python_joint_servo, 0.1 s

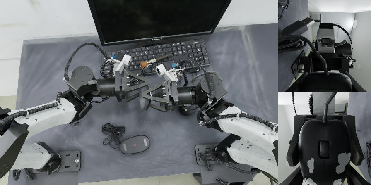R joints 33 70 17 53 -57 90, 166 -30 201, -1 100 -1, -1 -1 -100, 67. L joints -40 88 31 56 50 -90, 205 -30 199, 0 -100 -1, 2 -1 100, 61. Camera -16 -2 821, 31 -1 -95, -5 -100 0
right.servo_j([0.581, 1.227, 0.302, 0.918, -0.994, 1.577])
right.gripper.move(0.067)
left.servo_j([-0.696, 1.534, 0.535, 0.979, 0.875, -1.577])
left.gripper.move(0.061)

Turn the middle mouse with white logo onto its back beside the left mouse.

right.servo_j([0.581, 1.220, 0.306, 0.890, -0.994, 1.564])
right.gripper.move(0.084)
left.servo_j([-0.698, 1.528, 0.533, 0.976, 0.873, -1.571])
left.gripper.move(0.048)
